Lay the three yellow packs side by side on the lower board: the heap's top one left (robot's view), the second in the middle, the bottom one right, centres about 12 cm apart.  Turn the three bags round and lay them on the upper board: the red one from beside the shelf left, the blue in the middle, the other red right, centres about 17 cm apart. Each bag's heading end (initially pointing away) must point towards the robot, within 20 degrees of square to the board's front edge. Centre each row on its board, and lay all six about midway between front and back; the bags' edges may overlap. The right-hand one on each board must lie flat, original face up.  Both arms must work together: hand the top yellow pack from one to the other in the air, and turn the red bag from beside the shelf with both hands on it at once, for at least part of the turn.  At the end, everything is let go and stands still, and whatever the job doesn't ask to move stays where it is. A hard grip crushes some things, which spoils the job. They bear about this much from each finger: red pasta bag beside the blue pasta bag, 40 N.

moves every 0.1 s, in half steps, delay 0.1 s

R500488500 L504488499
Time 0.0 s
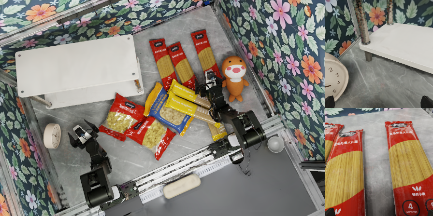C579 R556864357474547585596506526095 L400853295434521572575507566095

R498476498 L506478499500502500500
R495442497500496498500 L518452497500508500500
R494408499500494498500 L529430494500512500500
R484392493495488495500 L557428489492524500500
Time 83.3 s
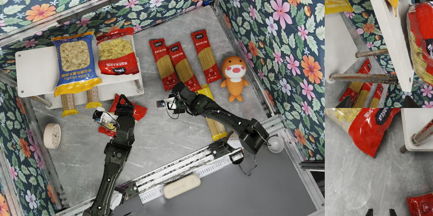C579 R508846320439579510492481598017 L459795314485543589530416545058

L487570445478566543500
L489572443476568543494
L490580437474568544500
R492502502498502500500 L491584434472568544494
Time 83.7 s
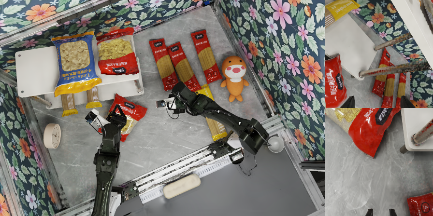C579 R508846320439579510492481598017 L452803306497550587557430542050

R487506505498506498500 L491588432471568542500
R469512508493512497500 L491588431469570543493
R453516511491518498500 L490590429469570541495
R434522515489526498500 L492592428471570540494
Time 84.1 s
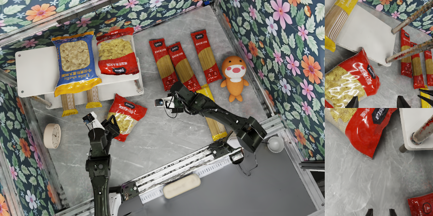C579 R506848321441580510495484599017 L445814298506561579580450533042

R425524521489532496500 L492594426471570538500
R419524526487536498500 L494604436471570538500
R420522528487540498500 L494612448473570538500
R422522527487540498500 L498634466472570536500
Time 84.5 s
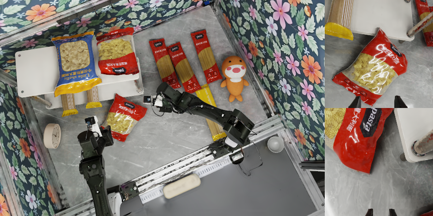C579 R494853323446584512507491599017 L440826289511573568595473514038

R421524523487540496500 L496650478472570534500
R426526520487538496500 L494646489475566531500
R436530516485538495500 L490634500483562530500
R456528513486532492500 L491604504490552524500
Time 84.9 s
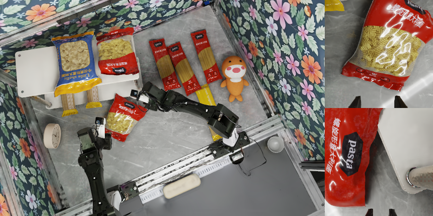C579 R479857327449585516525497597017 L437849286516585550599489487038

R467524508488526492500 L491582506494542522500
R486516503493518493500 L494548503497528515500
R497510496495510495500 L500528498498518509500
R505508493497504496500 L504518491496510503500
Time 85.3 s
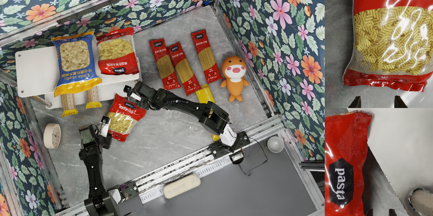C579 R473859330453586518536501593017 L435860288515588545595500469038

R505506493 L508516486496506499500
R503506495 L511518484493504495500
R503506495 L511518484491502496500
R503506495 L511518482491502494500
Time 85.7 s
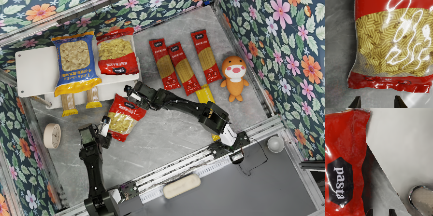C579 R473859329454587517538502593017 L434860288514588546594503466038

R503506495 L511520482491500494500
R503506493 L513518481491500494500
R503506495 L513518481491500494500
R503506495 L513518481491500494500
R503506495 L513518481491500494500
R503506495 L513518481491500494500
R503506495 L511518484493500493500
R503506495 L510514486493500493500
R503506495 L508510490495500495500
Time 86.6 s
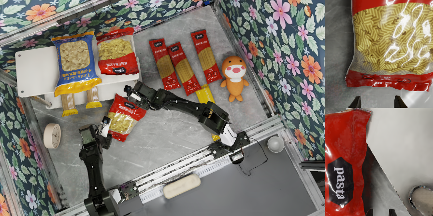C579 R473859329454587518538501593017 L435861287514588545594502466038

R504506497 L509506492495502495500
R504506497 L509504494
R504504499 L507504495
L507504495
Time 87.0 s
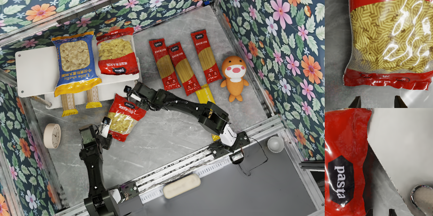C579 R474860329454587517538501593017 L435861287515589544594501466038

L507502497
L507502497
L507502497
L507502497
L507502497
L507502497
L507500497
L506500497
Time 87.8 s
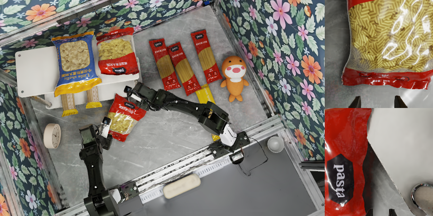C579 R474860329454587517538501593017 L435862286515589543594500466038

L504498499
L504498501
L504498501
L502498502
R498504500 L502504502
R498510500 L505508503
R496524501 L505524503
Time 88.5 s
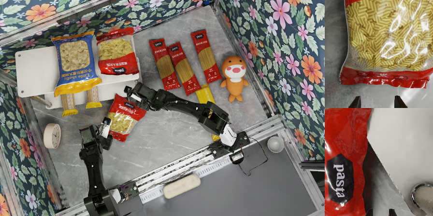C579 R474861329455587517538501593017 L435862286516590542594499466038

R494536501502502500500 L505536505504500497500
R490550502 L503548507
R488562502 L502550512508500498500
R488562500 L499544518510500500500
